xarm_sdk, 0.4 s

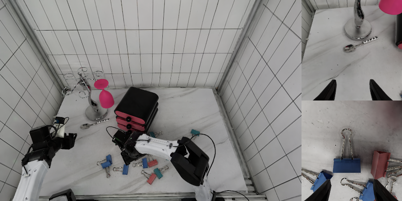R 224 28 45, 16 8 -98, 49 -87 1, 68. L 294 347 155, 75 -7 -65, -9 -100 1, 55. Camera -115 -57 901, 65 -1 -76, -1 -100 0
right.set_servo_cartesian([224.0, 27.8, 45.2, 179.5, -10.3, 29.1])
right.set_gripper_position(628)
left.set_servo_cartesian([294.4, 347.0, 155.1, 179.5, -49.1, -4.7])
left.set_gripper_position(514)

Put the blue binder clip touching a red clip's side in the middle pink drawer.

right.set_servo_cartesian([228.2, 35.8, 53.3, 179.4, -12.6, 30.2])
right.set_gripper_position(631)
left.set_servo_cartesian([294.3, 346.7, 154.9, 179.6, -49.1, -4.8])
left.set_gripper_position(524)
